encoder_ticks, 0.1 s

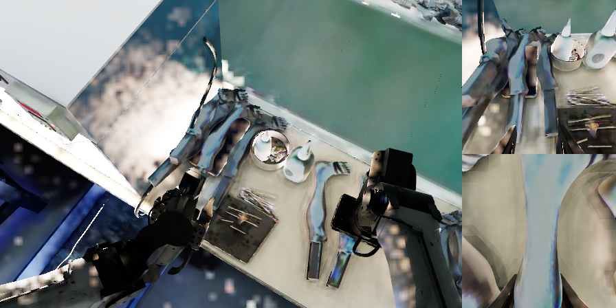R joints 14 121 87 -48 0 9, 414 -125 30, 13 4 -99, 9 -100 -3, 40. L joints -27 70 14 20 -25 -14, 302 157 81, 85 5 -52, 2 -100 -5, 46. Camera 150 0 756, 35 20 -91, 50 -87 0
2207,3430,3040,1501,2042,2147,40,1743,2840,2204,2281,1760,1892,46

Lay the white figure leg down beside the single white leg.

2204,3430,3038,1511,2037,2134,0,1800,2874,2171,2352,1802,1926,45
